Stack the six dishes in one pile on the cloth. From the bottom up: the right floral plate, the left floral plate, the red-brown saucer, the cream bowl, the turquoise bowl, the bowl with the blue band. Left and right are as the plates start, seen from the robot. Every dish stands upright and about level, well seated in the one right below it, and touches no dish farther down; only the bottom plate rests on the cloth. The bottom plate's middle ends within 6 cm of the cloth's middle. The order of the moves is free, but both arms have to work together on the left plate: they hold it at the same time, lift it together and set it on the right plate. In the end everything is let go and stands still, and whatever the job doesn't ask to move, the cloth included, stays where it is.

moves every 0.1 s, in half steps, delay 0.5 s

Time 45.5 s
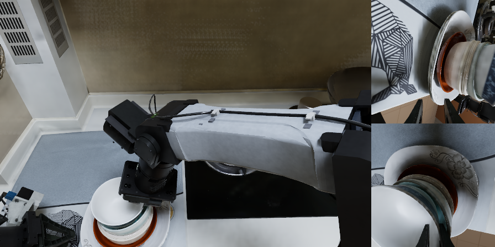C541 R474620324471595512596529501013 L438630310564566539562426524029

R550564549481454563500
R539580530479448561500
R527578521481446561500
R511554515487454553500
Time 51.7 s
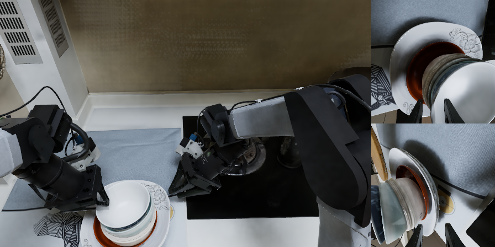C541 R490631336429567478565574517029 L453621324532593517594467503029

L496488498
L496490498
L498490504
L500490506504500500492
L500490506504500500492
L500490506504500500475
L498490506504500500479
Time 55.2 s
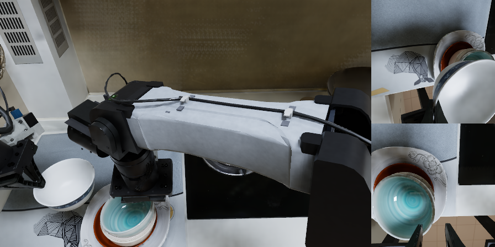C541 R480612322502598521600498502029 L428603325533593516594466503004

hold
R502522500
R504542502498500500500
R510560504
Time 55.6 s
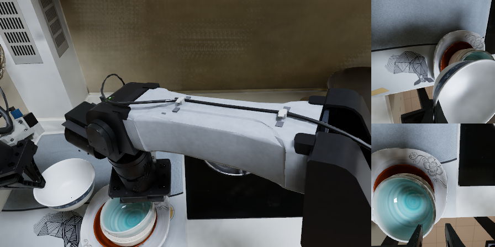C541 R479612322503597522600496502029 L428604325533593516594466503004

R516568503494500496500
R516550501494500496500
R516534497494500494500
R516520499494500496500
R514518499
R514516499
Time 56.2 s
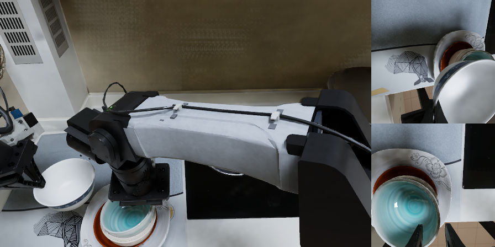C541 R478616323501597523600498502029 L428604325533593516594466503003

R514516501
R512514499
R506510498
R502506498
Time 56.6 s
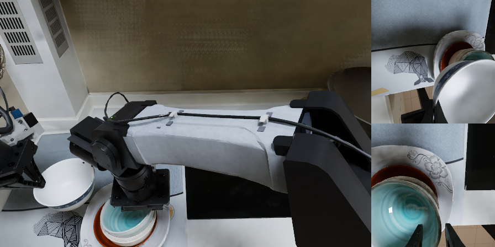C541 R478620323502597523600497502029 L428604325533593516594466503003

hold
hold
hold
hold
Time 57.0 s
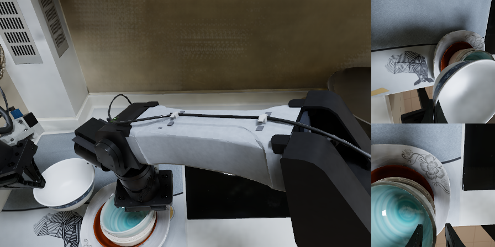C541 R480621323504598521600496502029 L428604325533593516594466503003

R500500500500500500471
R500500500500500500471
R500500500500500500492
hold
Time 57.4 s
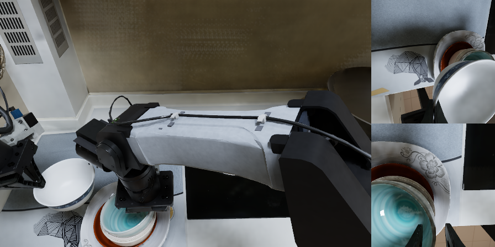C541 R480622323504598520600496502029 L428604325533593516594466503003

R502494500504500504500
R500488500510500508500
R500478498511500515498
R500472500515500517498
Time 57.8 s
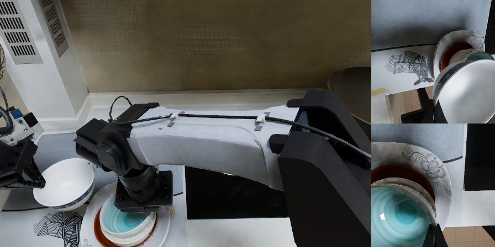C541 R480622323503598520600496502004 L428604325533593516594466503003

R500466500515500517498
R500458500515500517498
R500460502513500515498
R498462502511500511498
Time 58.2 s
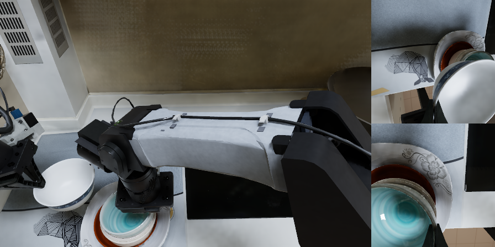C541 R480622323501598522600499502004 L428604325533593516594466503003

R496466504510500508498
R496466504510500508498
R496466504510500508498
R496466504510500508498
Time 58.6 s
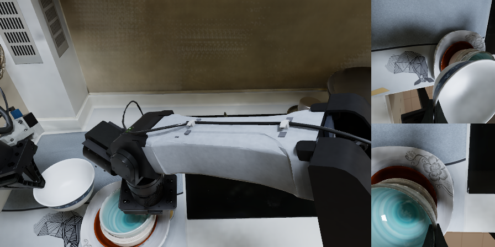C541 R480622323495597526600504502004 L427604325533593516594466503003

R496470504508500506498
R494480502506500504498
R494490502
R494494500
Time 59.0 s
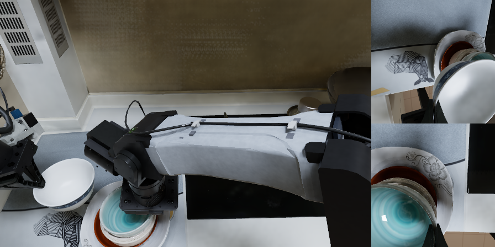C541 R480622323494596526600505502004 L427604325533593516594466503003

R494494500
R494494502
R494494502
R496494502
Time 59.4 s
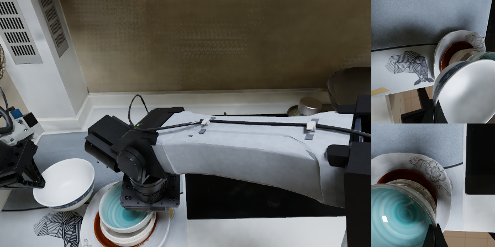C541 R481619323492595530600507502004 L427604325533593516594466503003

R496494502
R496494502
R496494502
R496494502
R496496502
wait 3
R496512500498500504498
R492524498494500508498
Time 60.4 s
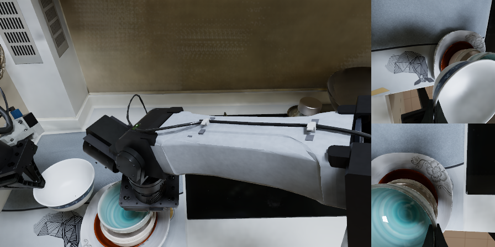C541 R480618323492595530600508503004 L427604325533593516594466503003

R496536494492500508498
R507550488488500503498
R515552487488500497498
R512546491490500496498
R508538494490500494498
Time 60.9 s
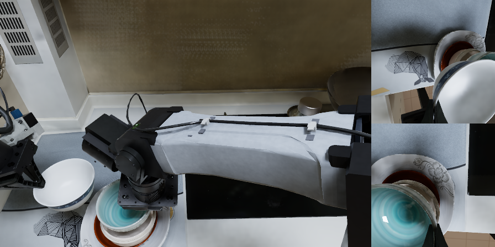C541 R478618324489594531599510503004 L427604325533593516594466503003

R508536496490500494498
R506538498490500492498
R502538500490500492498
R502536500490500492498
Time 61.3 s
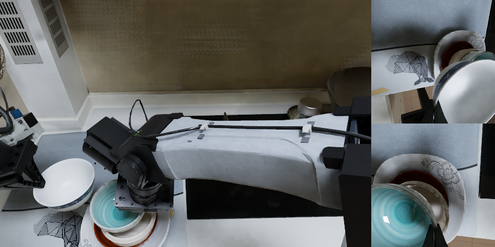C541 R476620324484594531599516504004 L427604325533593516594466503003

R504534502490502494498
R506534500490502494498
R506534498490500494498
R506534498490500494498
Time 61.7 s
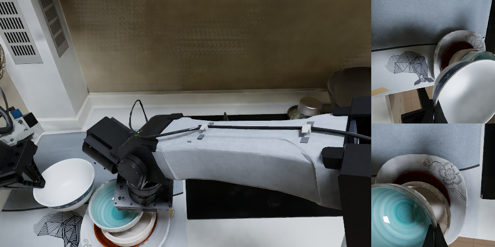C541 R475620324483594531599516504004 L427604325533593516594466503003

R506534498490500494498
R506532498492500494498
R508528498494500494498
R506520496496500494498
R506510496
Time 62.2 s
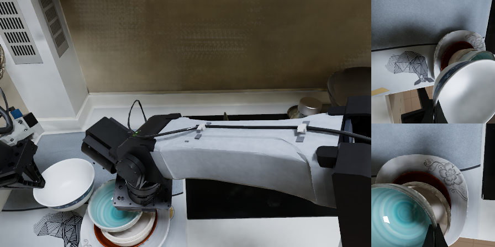C541 R475620324483594530599516504004 L427604325533593516594466503003

R506502496
R504498496
R506500498
R504498498
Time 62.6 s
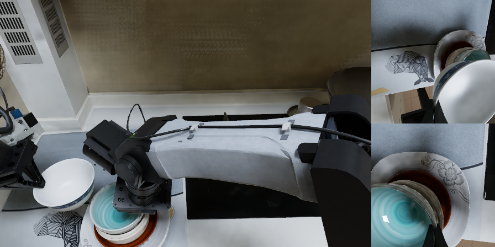C541 R475624325485595528599514503004 L427604325533593516594466503003

R504500498
R504498498
R504500498
R504500498
R504500498
R504500498
R502500498500500500518
R502498498500500500518
R502482498500500500512
R498460502
R494432506
R485406511506500508500
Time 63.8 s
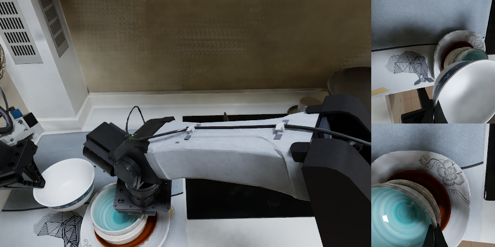C541 R475625324486595527599514503006 L427604325533593516594466503003

R485406521503496520500
R489420527501492528500
R514462535486480543505 L516500501
R528496537475466557505 L530502500
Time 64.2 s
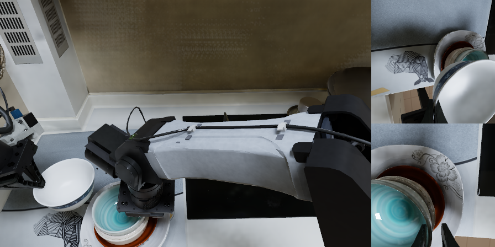C541 R478624323490596524600509502020 L427604325533593516594466503003

R542544532465454564506 L560502497502500502498
R537576520461444568500 L580504494
R520582507460438570500 L593506487500496504498
R506578506464438572500 L589512484496490504498
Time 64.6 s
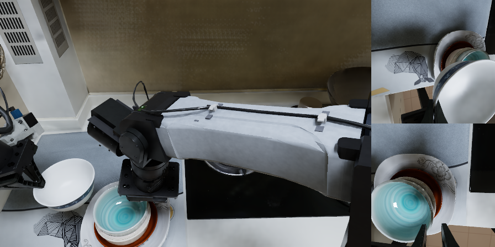C541 R479613325483596524599517503022 L428604325533593516594466503003

R492556500475448561500 L567514485494488504498
R486532501485460553500 L547516484494486502498
R480504501496474538500 L521514487496488502498
R478492503501482528500 L507512488496490502498
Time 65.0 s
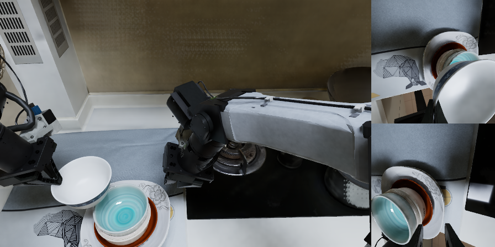C541 R490621336454589506589546507028 L438603326532593517595468498003

R480486509503490520500 L499510490498494502498
R483490513503494514500 L501510490
R487492513501496510500 L501510490
R489494513500498508500 L501510490
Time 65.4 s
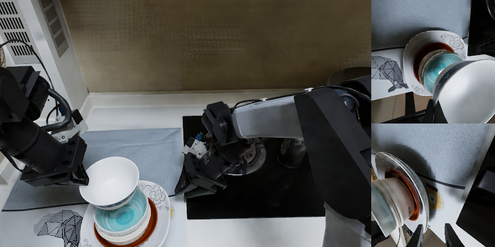C541 R494632336436575483574566512028 L449603326531594517595469498003

R491496512500498508500 L500508492
R494498508 L500504496
R496498504
R498498504
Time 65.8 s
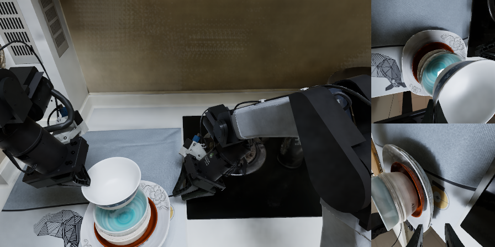C541 R492632335432570478568572517028 L450603325530594517595469503003

hold
hold
hold
hold
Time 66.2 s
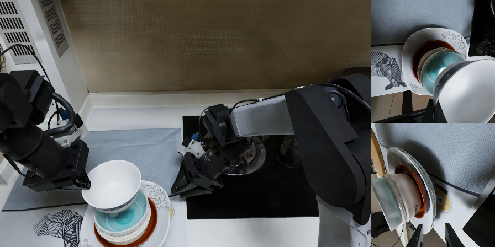C541 R491631336429567477565574517028 L450604324530594517595470503003

L502516498500500502498
L506530496500500504498
L506548492
L502558494
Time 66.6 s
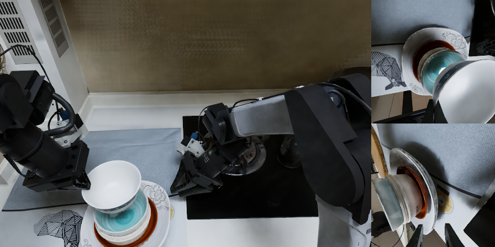C541 R491631337429567477564575518028 L450605324529594517595470503003

L498554494
L498544494
L498530496
L498526498
L498516500
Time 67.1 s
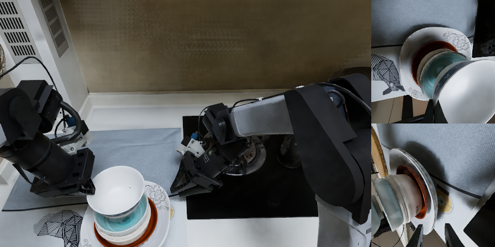C541 R491631337429567477564575518028 L451609324529594518596471501003

L498508498
hold
hold
L500502500500500502522
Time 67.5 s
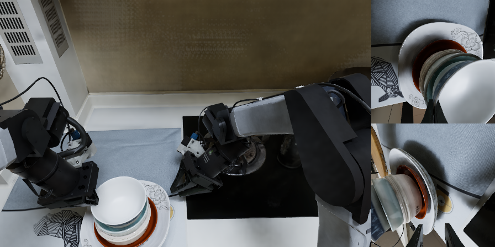C541 R491631337429567477564575518028 L451618324528594517596471502003

L500500500500500502522
L496484500500500502514
L492468500
L490446503500498500500
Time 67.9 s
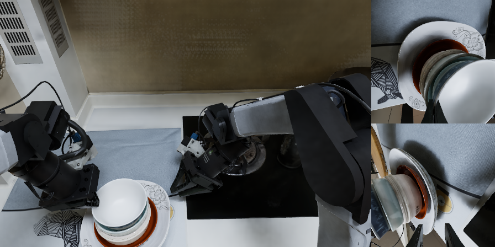C541 R491631337429567477564575518028 L451619323528594517596471502003

L487426517508498496500
L479434513513492487500
L478448499513488477500
L469488478514482461505
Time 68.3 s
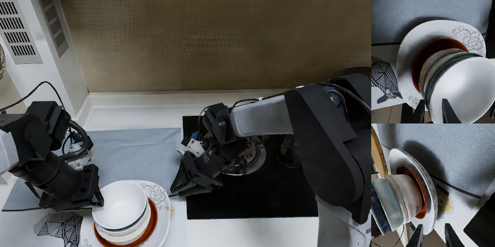C541 R491631337429567477564575518028 L451619322528595515596471503024

L464522466517480447505
L472564459515480441500
L488580467519486439500
L495566478523490445500
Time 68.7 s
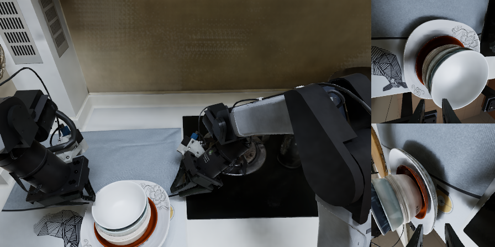C541 R491631337429567477564575518028 L448612321529594516595469509024

L495552482522492451500
L498530494526498467500
L500520502523500479500
L504506506519504489500
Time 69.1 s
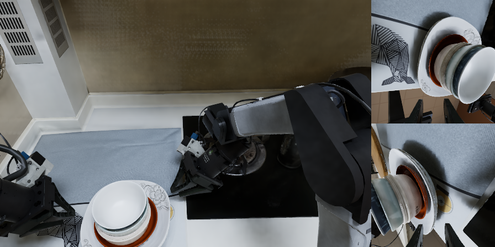C541 R491631337429567477564574518028 L439619314545585527582448526028

L504498508514502491500
L504494508510502493500
L504494506508500492500
L504494506508500494500
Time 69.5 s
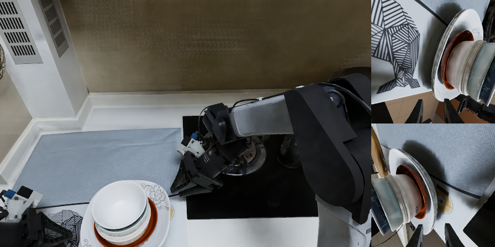C541 R491631337429567477564574518028 L437629310560572535565431530028

L504494506506500494500
L504496504504500494500
L502498504
hold
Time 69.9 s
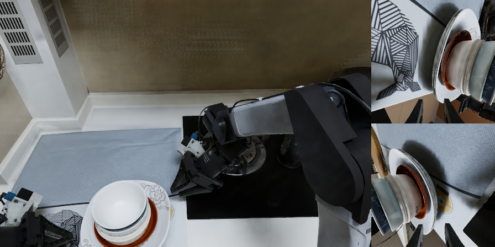C541 R491631337429567477564574518028 L437630310562569537564428526028

hold
hold
hold
hold
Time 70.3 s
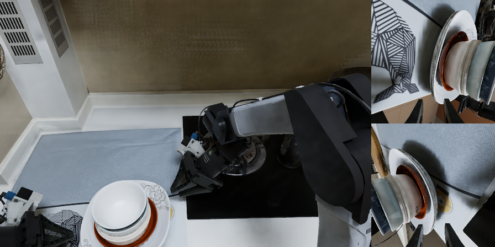C541 R491631337429567477564574518028 L437630310563567538563426525028

R488516495 L510516506
R474532491 L521532515
R465542484 L537536516
R462546464490500496500 L545530514492496492500
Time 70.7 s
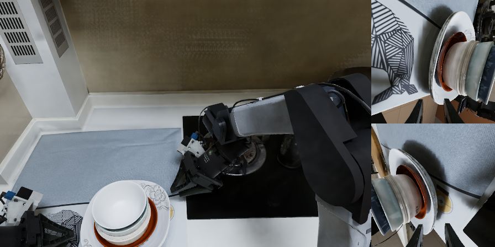C541 R491631337429567477564574518028 L437630311564566539562425524028

R474536463488500493500 L534516508490494492500
R490526469490502496500 L520504501490492492500
R499518476492502496500 L508496500492492494500
R501516476492500496500 L504496502496496498500
R501514478494500498500 L504496502
